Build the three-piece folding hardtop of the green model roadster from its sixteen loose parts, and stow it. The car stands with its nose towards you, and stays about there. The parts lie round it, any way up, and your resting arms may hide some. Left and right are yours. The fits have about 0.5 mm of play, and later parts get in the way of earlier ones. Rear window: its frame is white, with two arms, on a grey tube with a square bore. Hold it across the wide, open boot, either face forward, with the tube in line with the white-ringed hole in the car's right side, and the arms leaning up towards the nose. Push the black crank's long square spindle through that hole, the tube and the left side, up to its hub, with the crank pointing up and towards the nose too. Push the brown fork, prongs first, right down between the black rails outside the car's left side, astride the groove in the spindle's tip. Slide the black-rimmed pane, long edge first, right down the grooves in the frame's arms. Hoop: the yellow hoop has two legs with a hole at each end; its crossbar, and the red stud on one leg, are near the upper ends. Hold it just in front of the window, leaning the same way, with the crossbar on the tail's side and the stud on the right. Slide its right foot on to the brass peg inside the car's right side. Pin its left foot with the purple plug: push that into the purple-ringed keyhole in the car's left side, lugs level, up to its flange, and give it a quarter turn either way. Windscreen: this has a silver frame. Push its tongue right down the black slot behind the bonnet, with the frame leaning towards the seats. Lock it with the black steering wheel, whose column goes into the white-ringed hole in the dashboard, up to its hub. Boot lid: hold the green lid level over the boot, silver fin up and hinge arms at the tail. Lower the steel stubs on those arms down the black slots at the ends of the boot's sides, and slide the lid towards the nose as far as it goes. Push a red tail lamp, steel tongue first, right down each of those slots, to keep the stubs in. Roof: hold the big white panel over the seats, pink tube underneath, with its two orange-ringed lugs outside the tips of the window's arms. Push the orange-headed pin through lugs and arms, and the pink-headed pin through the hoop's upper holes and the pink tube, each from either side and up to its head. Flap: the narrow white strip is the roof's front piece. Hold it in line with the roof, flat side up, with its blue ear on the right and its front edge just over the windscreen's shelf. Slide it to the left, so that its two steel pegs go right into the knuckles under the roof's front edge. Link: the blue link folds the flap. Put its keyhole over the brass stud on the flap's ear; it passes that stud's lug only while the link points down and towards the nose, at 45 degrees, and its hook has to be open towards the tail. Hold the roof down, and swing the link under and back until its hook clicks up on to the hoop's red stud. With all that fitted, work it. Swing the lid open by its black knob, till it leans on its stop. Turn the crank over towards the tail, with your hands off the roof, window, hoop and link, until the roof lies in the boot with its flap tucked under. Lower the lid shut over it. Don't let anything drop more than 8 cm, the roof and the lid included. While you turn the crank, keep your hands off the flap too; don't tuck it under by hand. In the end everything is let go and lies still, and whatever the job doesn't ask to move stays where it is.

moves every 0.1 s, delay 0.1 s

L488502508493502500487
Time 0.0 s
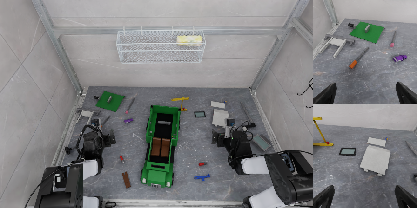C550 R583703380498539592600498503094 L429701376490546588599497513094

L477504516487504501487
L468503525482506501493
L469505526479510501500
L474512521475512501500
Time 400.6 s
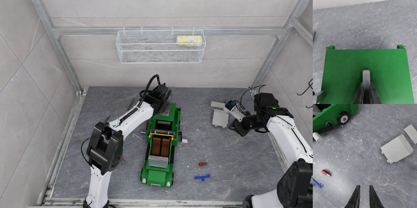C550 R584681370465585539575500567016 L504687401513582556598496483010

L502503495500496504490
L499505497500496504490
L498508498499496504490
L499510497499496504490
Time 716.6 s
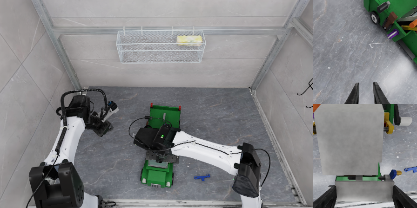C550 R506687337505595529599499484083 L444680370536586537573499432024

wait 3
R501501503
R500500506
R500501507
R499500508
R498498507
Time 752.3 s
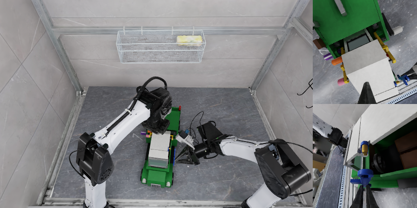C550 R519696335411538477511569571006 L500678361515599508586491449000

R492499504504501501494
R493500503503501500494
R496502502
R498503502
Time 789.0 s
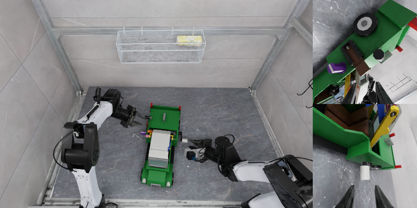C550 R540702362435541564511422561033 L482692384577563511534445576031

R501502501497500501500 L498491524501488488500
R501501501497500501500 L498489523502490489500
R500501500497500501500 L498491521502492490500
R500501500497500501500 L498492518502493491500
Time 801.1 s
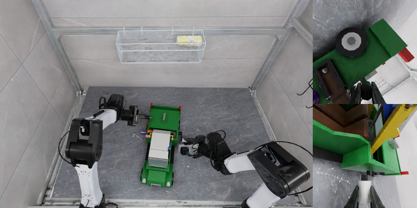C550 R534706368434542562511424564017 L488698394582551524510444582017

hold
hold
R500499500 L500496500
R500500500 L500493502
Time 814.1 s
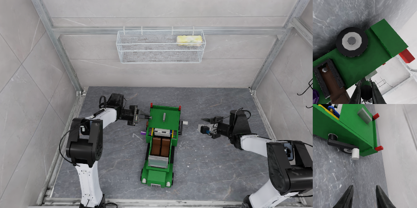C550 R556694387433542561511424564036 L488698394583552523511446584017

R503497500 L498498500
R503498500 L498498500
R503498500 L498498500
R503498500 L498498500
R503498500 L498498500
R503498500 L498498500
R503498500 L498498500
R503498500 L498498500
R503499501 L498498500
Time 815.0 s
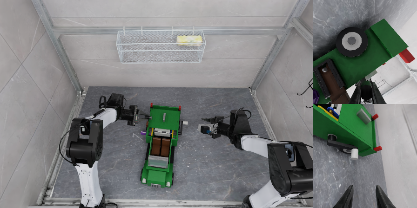C550 R556693387433542562511424564036 L488698394583552523511446584017

R502501500 L498498500
R502502500 L498498500
L498498500
L498498500
L498498500502499501515
L498498500502499501515
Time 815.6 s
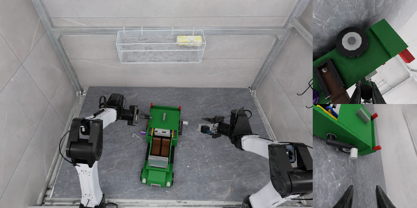C550 R557693387434543562511424564036 L488698394583552523511446584018

L498498500502499500513
L498499498
L497500497
L497501496
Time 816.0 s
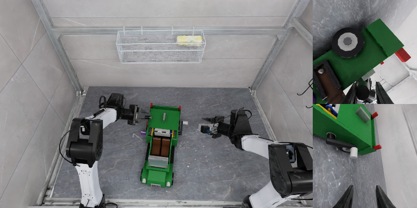C550 R557693387435543562511424564036 L488697395583551524510444582031

L497501495
L497501495
L491497493
L484493491
L478489489
L474484487
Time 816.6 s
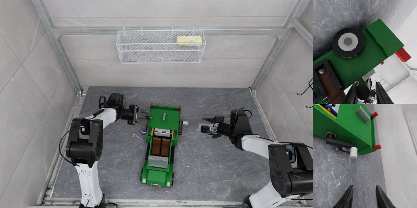C550 R557693387435543562511424564036 L487697395583551524511444582031

L472478486
L474475485
L471471487
L467468489
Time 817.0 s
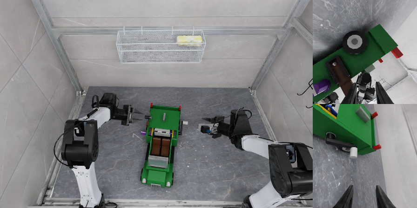C550 R557693387435543562511424564036 L479694393582552524510445583031

L463464492
L463462490
L476471488
L488481485
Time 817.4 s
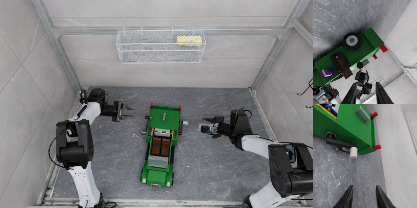C550 R557693387435543562511424564036 L467686395581552527509443582031

L497488485
L500489488
L499488490
L499488492
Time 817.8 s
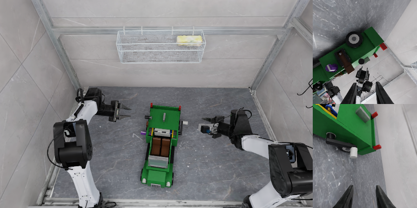C550 R557693387435543562511424564036 L466686393582552524510445583031

L499487492
L499487493
L499487493
L499487493
L498487493
L499487493
L499487493
L498487493
L498487493
L499487493
L499487493
L498487493
L499487493
L499487493
L498487493
L498487493
L499487493
L499487493
L498487493
L498487493
L498487493
L499487493
L499487493
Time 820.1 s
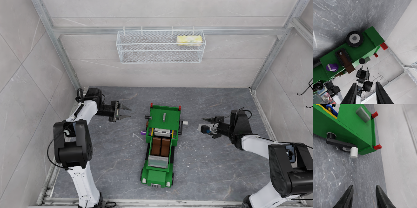C550 R557693387435543562511424564036 L467686392582552524510445583031

L499488494
L499490495
L499491495
L499491495
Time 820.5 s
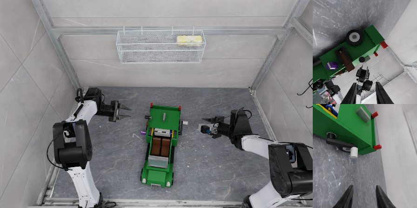C550 R557693387435543562511424564036 L467686392582552524510445583031

L499491495
L499491495
L499491495
L500492496
L500495497
L499499498
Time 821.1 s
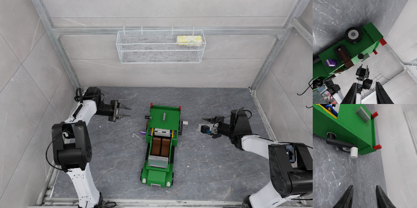C550 R557693387435543562511424564036 L467683391583551524510444582031

L499502499
L499502499
hold
hold
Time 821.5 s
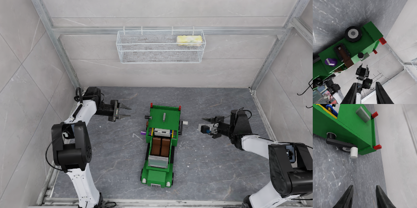C550 R557693387435543562511424564036 L467683391583551524510444582031

hold
hold
hold
hold
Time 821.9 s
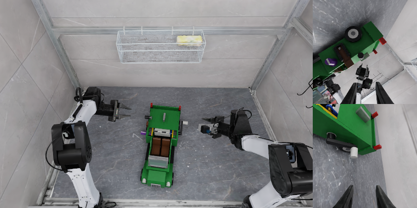C550 R557693387435543562511424564036 L467683391583551524510444582031

hold
hold
hold
hold
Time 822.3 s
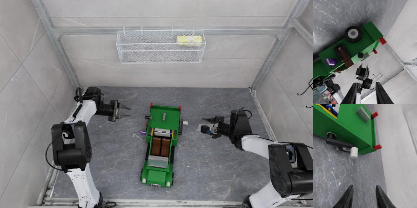C550 R557693387435543562511424564036 L467683391583551524510444582031

hold
hold
hold
hold
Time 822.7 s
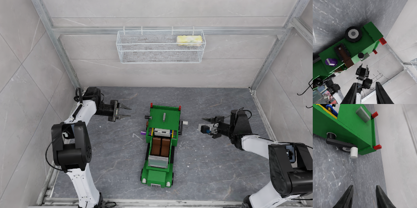C550 R557693387435543562511424564036 L467683391583551524510444582031

done
